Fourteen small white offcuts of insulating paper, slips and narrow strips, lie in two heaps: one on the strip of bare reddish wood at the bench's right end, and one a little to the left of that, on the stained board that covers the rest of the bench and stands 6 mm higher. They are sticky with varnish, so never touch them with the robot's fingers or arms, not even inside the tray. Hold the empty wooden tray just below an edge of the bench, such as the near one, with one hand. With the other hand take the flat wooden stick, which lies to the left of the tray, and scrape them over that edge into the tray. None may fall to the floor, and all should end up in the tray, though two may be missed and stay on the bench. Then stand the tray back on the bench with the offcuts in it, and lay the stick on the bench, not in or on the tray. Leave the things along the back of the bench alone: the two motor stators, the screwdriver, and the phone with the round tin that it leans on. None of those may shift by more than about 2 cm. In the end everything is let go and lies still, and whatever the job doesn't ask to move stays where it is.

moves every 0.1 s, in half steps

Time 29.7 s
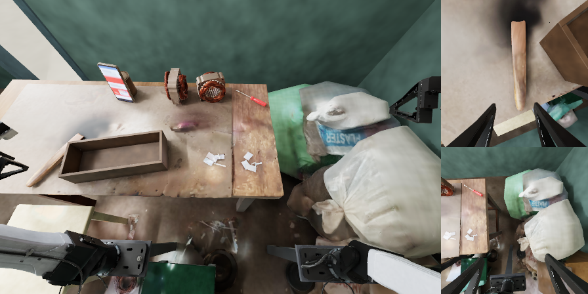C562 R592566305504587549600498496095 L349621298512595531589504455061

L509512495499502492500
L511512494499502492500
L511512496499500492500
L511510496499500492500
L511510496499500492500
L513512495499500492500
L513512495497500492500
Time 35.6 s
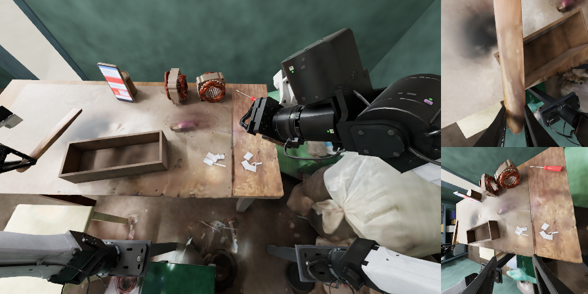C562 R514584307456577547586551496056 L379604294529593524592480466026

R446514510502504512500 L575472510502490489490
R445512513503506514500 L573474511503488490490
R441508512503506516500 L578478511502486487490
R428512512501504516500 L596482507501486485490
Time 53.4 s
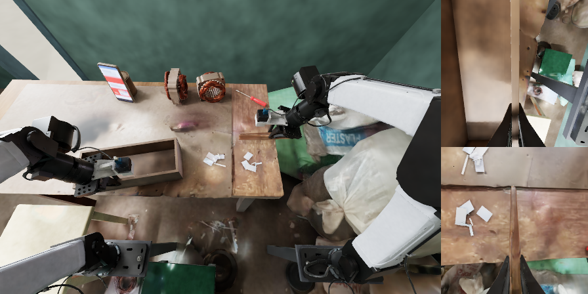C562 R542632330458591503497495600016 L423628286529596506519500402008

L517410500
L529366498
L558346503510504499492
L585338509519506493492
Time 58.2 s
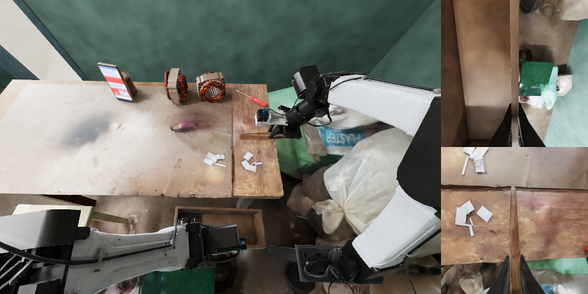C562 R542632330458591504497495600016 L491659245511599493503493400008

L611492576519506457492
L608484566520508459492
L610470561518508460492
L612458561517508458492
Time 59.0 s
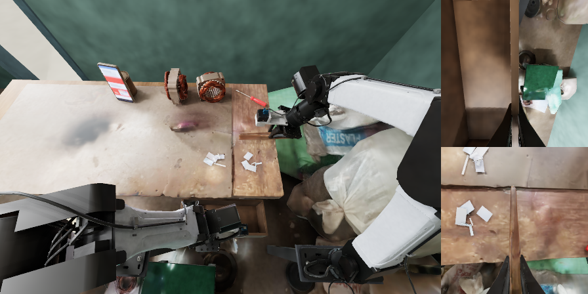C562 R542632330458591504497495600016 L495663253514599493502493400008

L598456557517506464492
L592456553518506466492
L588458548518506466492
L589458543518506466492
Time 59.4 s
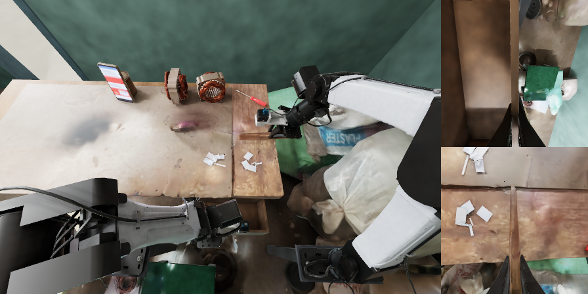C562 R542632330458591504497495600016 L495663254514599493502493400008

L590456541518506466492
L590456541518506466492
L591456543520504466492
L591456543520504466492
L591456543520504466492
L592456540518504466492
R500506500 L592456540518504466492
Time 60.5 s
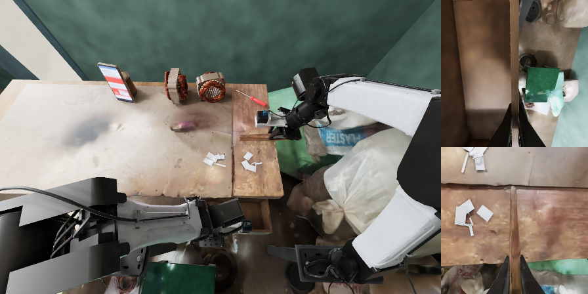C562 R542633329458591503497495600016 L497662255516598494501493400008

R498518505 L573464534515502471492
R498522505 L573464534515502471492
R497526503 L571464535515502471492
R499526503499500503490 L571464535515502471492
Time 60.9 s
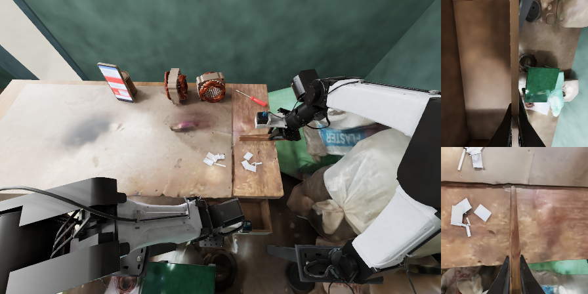C562 R542634330458591505498494600016 L497662255516598494501493400008

R498528501 L573464534515502471492
R496532501 L573464534515502471492
R496530501497498503490 L571464535515502471492
R496534501 L571464535515502471492
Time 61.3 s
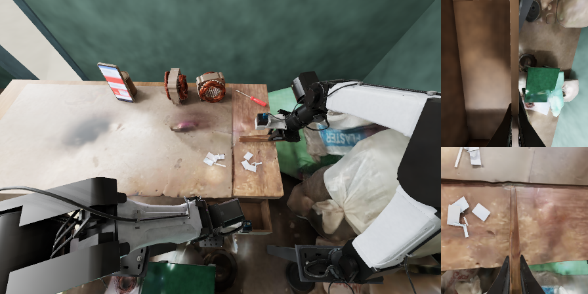C562 R542636330457590506498493600016 L497662255516598494501493400008

R496538501 L571464535515502471492
R496540499 L571464535515502471492
R497542497494500502490 L573464534515502471492
R497544497 L571466533515502471492
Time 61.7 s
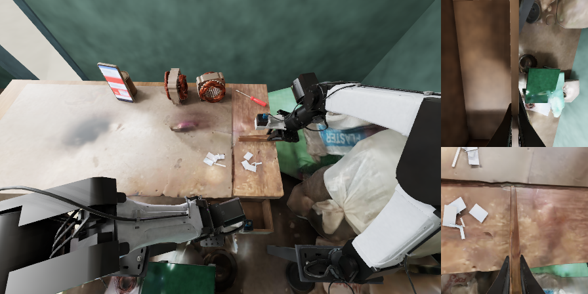C562 R542637330456589506497492600016 L499661256518598494500494400008

R499544496494500500490 L563470529514502474492
R502548495493500498490 L553474524513502476492
R504554492492500496490 L546474522512502479492
R506554492492500494490 L546476522510500480492
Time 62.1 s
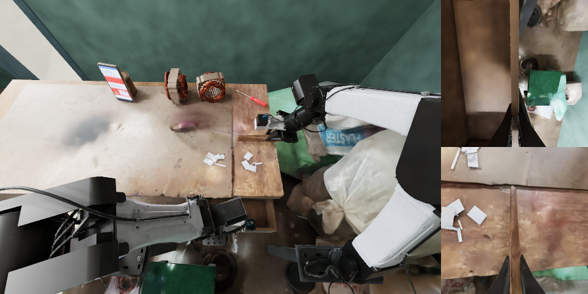C562 R541638331453588507498490600016 L501661257520598496499496400008

R506552492491500493490 L545474520510500480492
R507550491490500491490 L545474520510500480492
R507550491490500491490 L545474520510500480492
R507550491490500491490 L545476520510500480492
R507550491490500491490 L545476520510500480492
R507550491490500491490 L545476520511500482492
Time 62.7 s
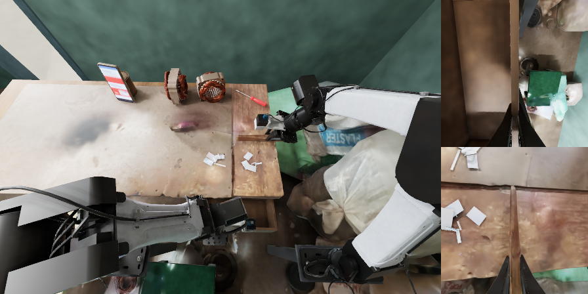C562 R540638331452587508498490600016 L501661257520598496499496400008

R509550490490500491490 L543476519511500482492
R500500500500500500490 L543476519511500482492
L540476518509500482492
L542476517509502482492
L542476517509502482492
R505508490495500491490 L542476517509500482492
R512514481490500482490 L542476517509500482492
R510514473492500482490 L539476516509500482492
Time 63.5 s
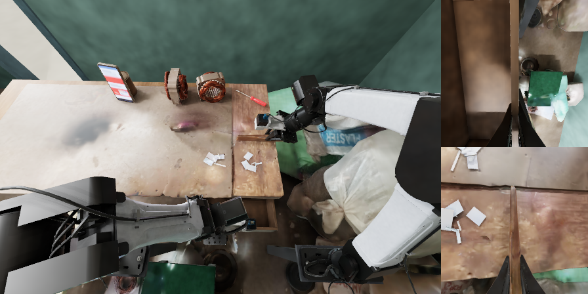C562 R540638331452587507498490600016 L501661257521598497499497400008

R505512465491500480490 L541476515509500482492
R500514445492500482490 L539476516509500482492
R496514427490500482490 L539476516509500482492
R497516418490502484490 L539476516509500482492
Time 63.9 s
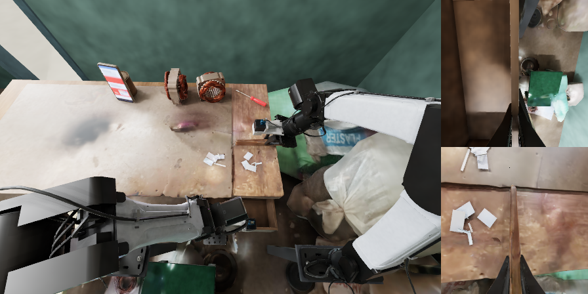C562 R539638325455589507497491600017 L501661257521598497499497400008

R500514422491502486490 L539476516509500482492
R505514424492502488490 L539476516509500482492
R506514426492502488490 L539478516507500483492
R505512424492502490490 L534478514507500485492
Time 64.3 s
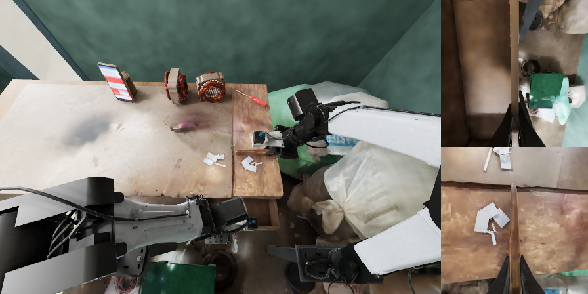C562 R539638315458591507496491600017 L503660258524597498499498400008

R505512422492502490490 L527484510504500488492
R504512420492502490490 L519488506504500492492
R503512423492502490490 L514492504502500495492
R504512425491504493490 L512492504
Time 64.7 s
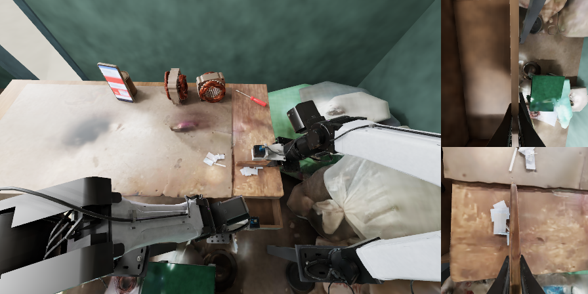C562 R539638305460591507496491599017 L505659259526597499499499400008

R504512425491504493490 L512492504
R504512425491504493490 L512492504
R505512422491502493490 L512492504
R505510422491504493490 L512492504
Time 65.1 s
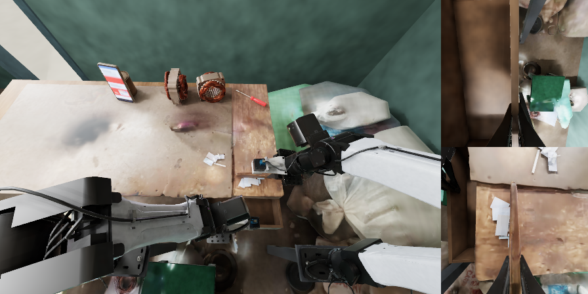C562 R538638295461592507496490599017 L505659259526597499499500400008

R505510422491504493490 L512492504
R505510422491504493490 L511492502
R505510424491504493490 L509494501
R508510425493504492490 L507496502
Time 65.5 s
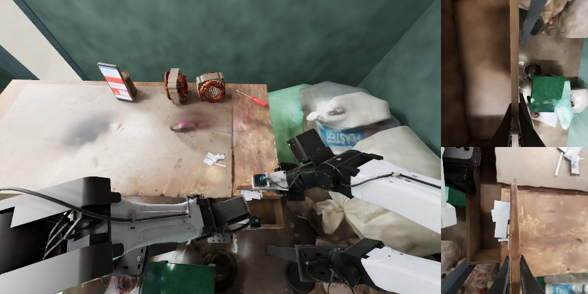C562 R538638284461592507495490599017 L505658259527596500499500400008

R508510425493504492490 L505496502
R509510435491506493490 L505496502
R509510446491506493490 L504496501
R509484470493506492490 L504496501
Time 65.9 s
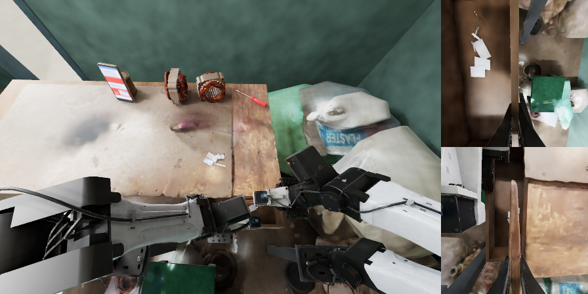C562 R539640274465593503495494600017 L505658259527596500499500400008

R502454493499506496490 L504496501
R491428518 L504496501
R478412535 L504496501
R475412538 L504496501
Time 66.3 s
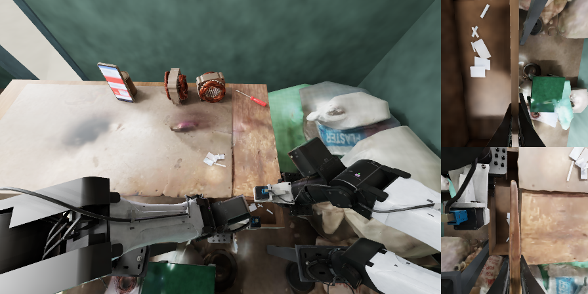C562 R538630276465593505496493600016 L506658259527596500499500400008

R471432544 L504498501
R466450550494502494490
R460460556494502494490
R453470565
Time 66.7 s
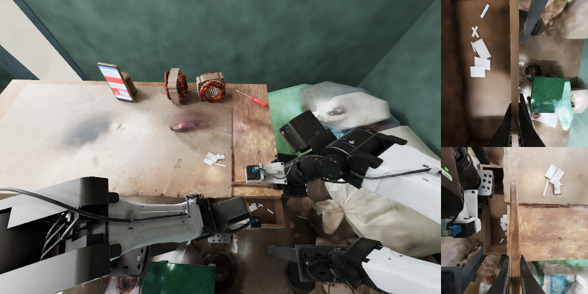C562 R532622285467594503496495600016 L506658259527596500499500400008

R450476568
R448484569
R445490574502502499490
R442492577
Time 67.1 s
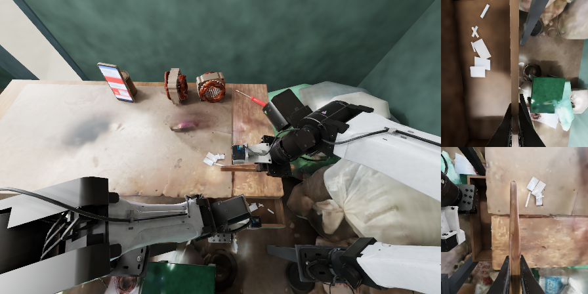C562 R525621297467594503496496600016 L506658259528596500499500400008

R442494577504502499490
R445498578
R449500579
R451504578
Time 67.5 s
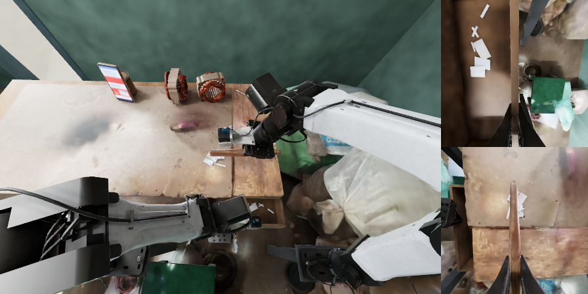C562 R516622309468595504496495600016 L506658259528596500499500400008

R458508576501502497490
R468510572
R477510563
R484508552
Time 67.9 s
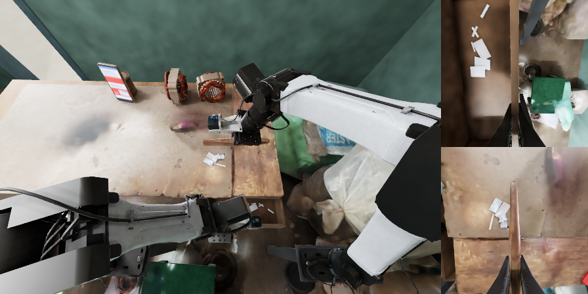C562 R510624319469595504497495600016 L506658259528596500500500400008

R490506544
R494506538
R495506534
R498506530
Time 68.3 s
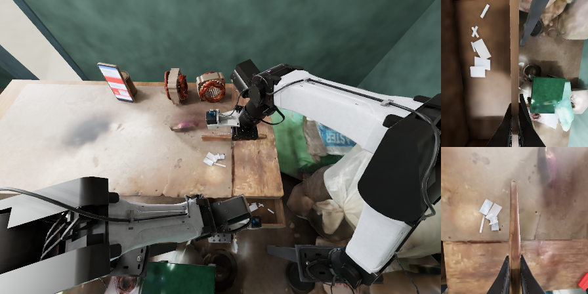C562 R509626324469595504497495600016 L506658259528596500500500400008

R497506528
R497506528
R497504528
R496504527
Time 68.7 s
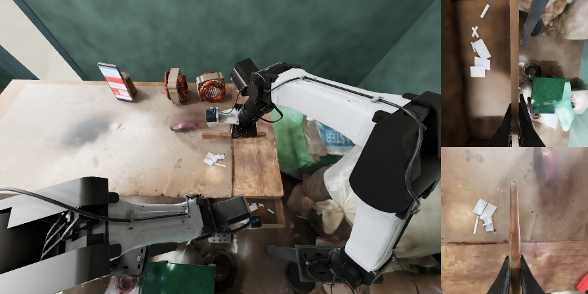C562 R509627327469595504497495600016 L506658259528596500500500400008

R497502522
R497500516
R498500511
R498498511
R496498512
R496498512
R496498512
R496498514
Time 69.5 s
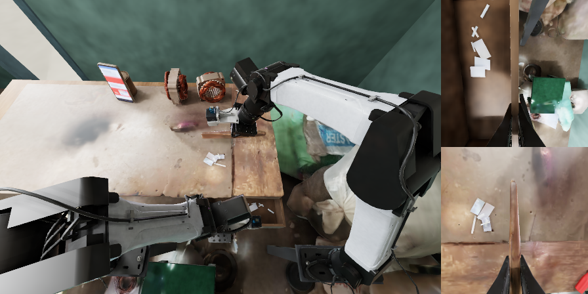C562 R509627328470595504497495600016 L506658259528596500500500400008

R496498514
R498500511
R501502508
R500502506
R498502507
R498500507
R500502506
R498502507
R498502507
R498500507
R498502507
R498502507
R498502507
R498500507
R500502506
R498500507
R500500506
R500500506
R499514504 L476500498
R500528500 L452500495
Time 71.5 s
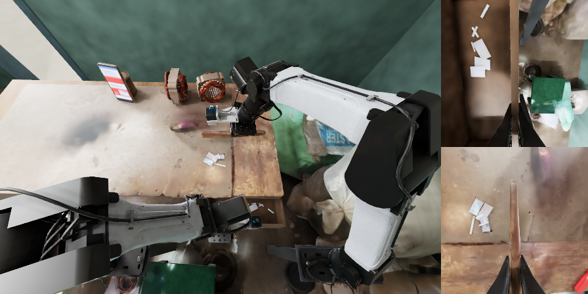C562 R509627328469595504497495600016 L506658259528596500500501400008

R501542496 L422502489
R502550493 L398500487
R501548496 L394498486
R496534499 L424498488
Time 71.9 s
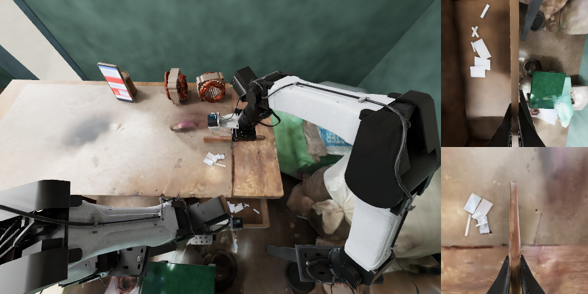C562 R510634327470595503497496600016 L492658258527596501502501400008

R496530501502500499490 L432498486499506498492
R494526502 L429498484499508496492
R497528499501500497490 L411498482499508496492
R501528496 L424504482497506499492
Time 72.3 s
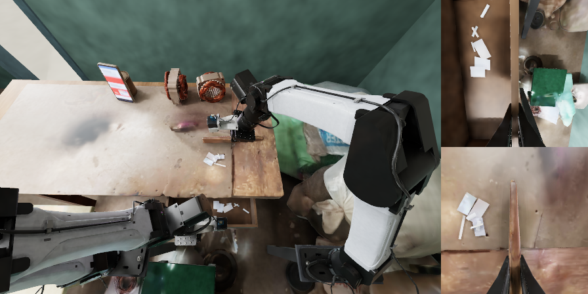C562 R509635328469595505497494600016 L482656258529596503502502400008

R503526484500502494490 L427508479496506501492
R505524473499502490490 L428510476495508504492
R506522451498502488490 L442508480494508502492
R508518432495502487490 L459508480495506504492
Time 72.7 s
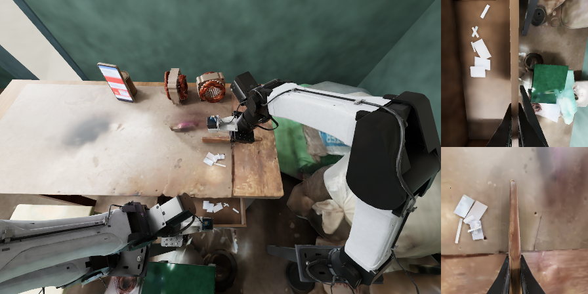C562 R509636327467594507498492600016 L474656258530595504502503400008

R509518415495500485490 L476510481493508505492
R509516410493500486490 L482510479492508503492
R512514413495500485490 L481510481492506503492
R513514415494502487490 L480510479492506503492
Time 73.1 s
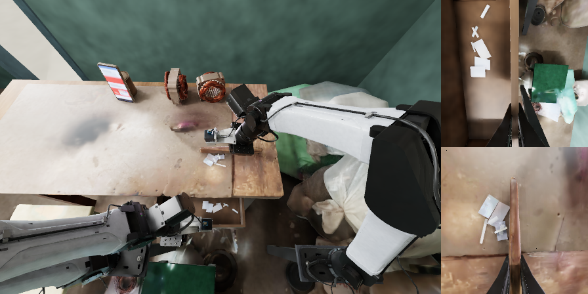C562 R508637316470595507496491600017 L474656258530595504502503400008

R513512415494502487490 L480510479492506503492
R513512415494502489490 L480510479493506505492
R510512414494502489490 L480510479493506505492
R511512416493504492490 L480510479493506505492
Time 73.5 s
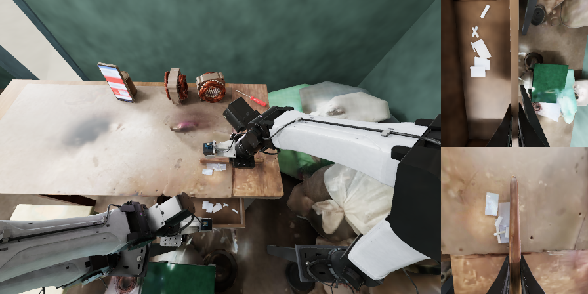C562 R508637306472596507496491600017 L474656258530595504502503400008

R509512416493504492490 L480510479493506505492
R512512418493504492490 L482510479492506503492
R511510416495504491490 L483510481492504503492
R511510416495504491490 L485508482494502502492
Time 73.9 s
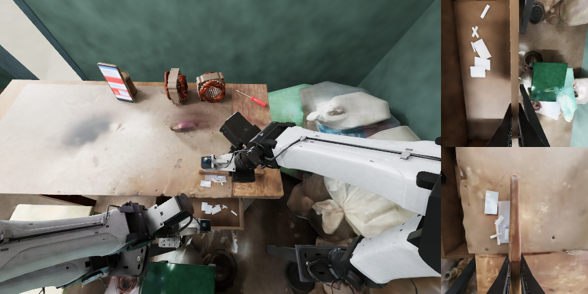C562 R508637296473596507496491600017 L472657257529596502500503400008

R512510418495504491490 L489504487
R512510420493504492490 L492502490
R513510421495504493490 L493504492
R512510420495504493490 L492504490
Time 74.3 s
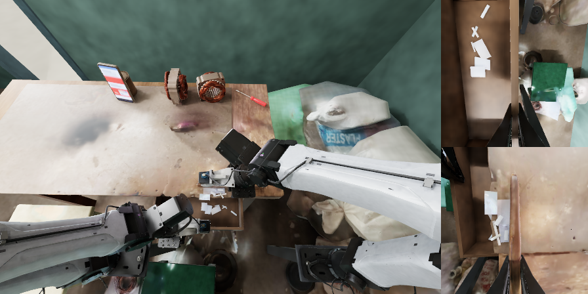C562 R508637285474596507495492600017 L472657257529596503500503400008

R514510419495504493490 L492504490
R513510421495506493490 L492504490
R515510433495506493490 L492504490
R515510444495506491490 L490506491
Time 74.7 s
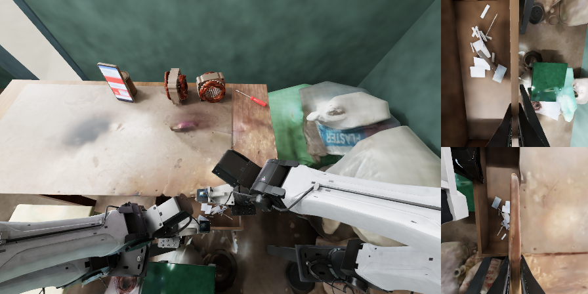C562 R508638275476597506494493600017 L472657257529596503500503400008

R517486469495506493490 L490504491
R514458491499506496490 L490504491
R508434525 L492506490
R502418550504504505490 L492506490
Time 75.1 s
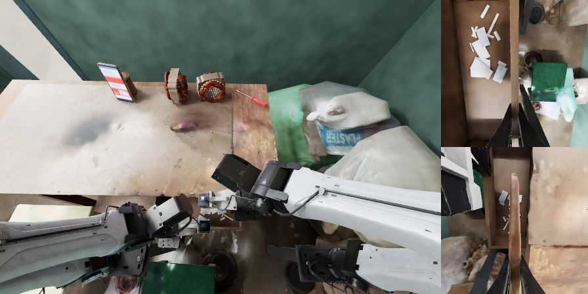C562 R510634273480598503496496600017 L472657257529596503500503400008

R503418564504504505490 L492506490
R511434568 L492506490
R513450568 L492506490
R512464570497494499490 L490506491
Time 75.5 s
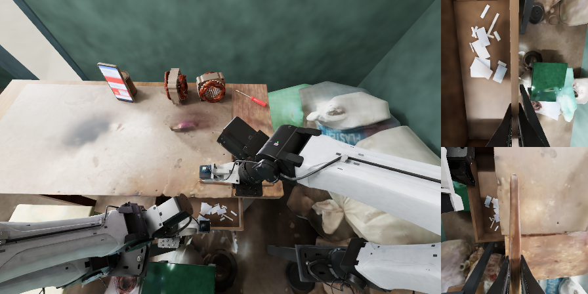C562 R511624287478597507500493600017 L472657257529596502500503400008

R510478573497492497490 L493504492
R508482573497492499490 L493504492
R507484574496492499490 L495504491
R505486576496492501490 L493504492
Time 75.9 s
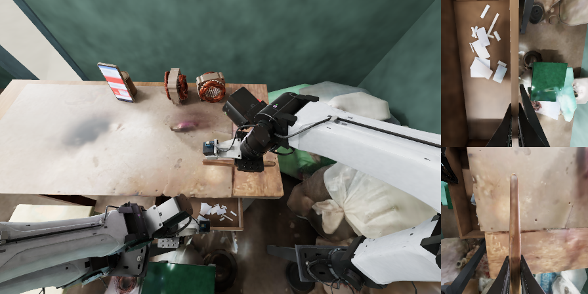C562 R512621301479598506500493600017 L472657257529596502500503400008

R504488579496492501490 L495504491
R503490577498492501490 L493504492
R504494573498494501490 L495504491
R503496563496494501490 L493504492
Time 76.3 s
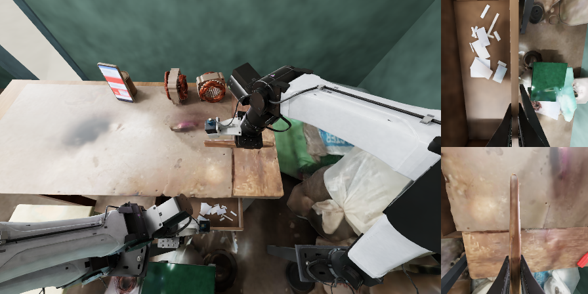C562 R513620316479598507499493600017 L472657257529596502500503400008

R503498552496494501490 L495504491
R502498542496494501490 L495504491
R500496532496494501490 L495504491
R500496523496496501490 L493504492
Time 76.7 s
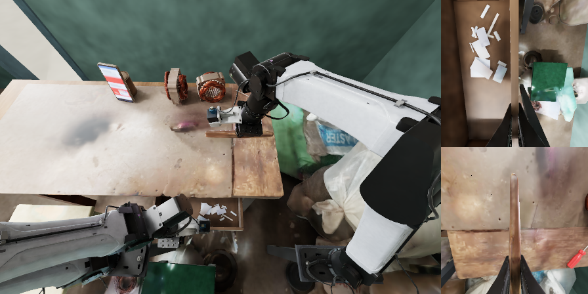C562 R514620324479598507498493600017 L472657257529596502500503400008

R498498520 L493504492
R499500515 L495504491
R499500515 L495502493
R498500513 L496502495
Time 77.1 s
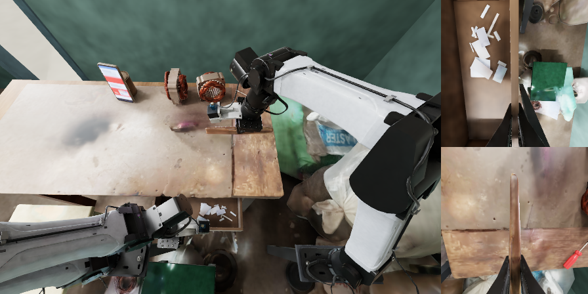C562 R514620328480598506497493600017 L472657256529596502500502400008

R499498515 L496502495
R498498513 L495502493
R498500507 L497502492
L495502493
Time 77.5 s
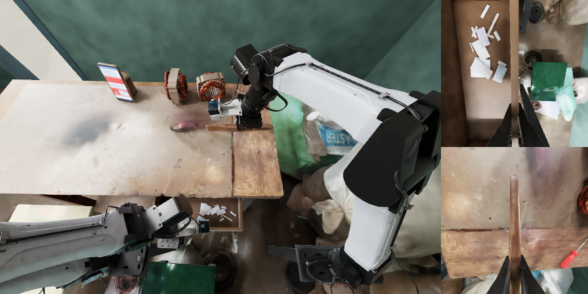C562 R514620330480598506497493600017 L472657256529596502500502400008

L495502493
L495502493
L495502493
L495502493
L495502493
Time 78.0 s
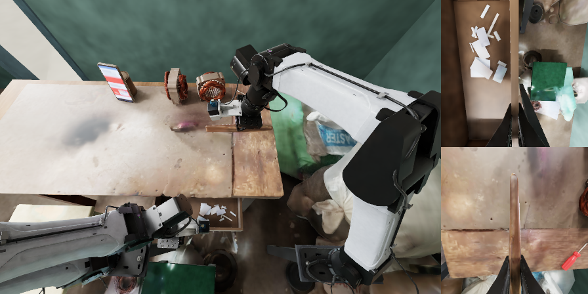C562 R514620329479598505497494600017 L472657256529596502500502400008

L495502493
L496502495
L496502495
L496502495
L496502495
L496502495
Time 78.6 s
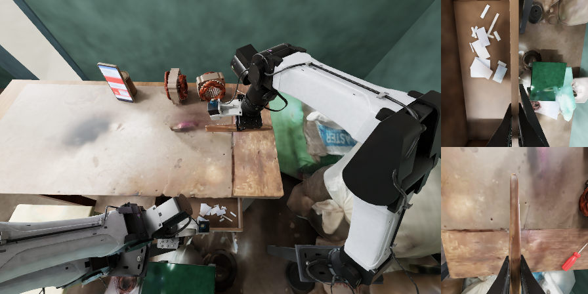C562 R514620329479598504497495600017 L472657256529596502500502400008

L496502495
L499502496
hold
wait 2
R490506508509500501490 L518504483
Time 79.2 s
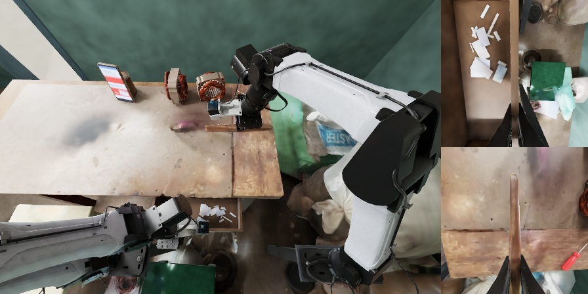C562 R514620329479598504497495600017 L471657255529596501500501400008

R481512513519502500490 L534506469
R470522519525502500490 L555498456
R465524523534504499490 L572486456
R454512526539504501490 L589472463502490495492
